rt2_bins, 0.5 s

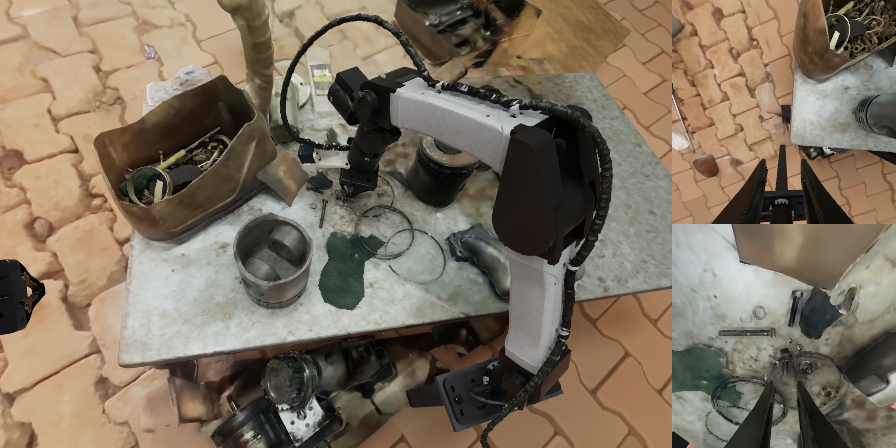R 411 -162 50, 3 7 -100, 92 -40 0, 25. L 244 299 215, 41 -2 -91, -4 -100 0, 35. Camera 53 46 623, 43 -24 -87, -27 -96 13

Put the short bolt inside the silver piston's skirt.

0 128 128 118 128 128 128 187 128 128 128 128 128 128 155
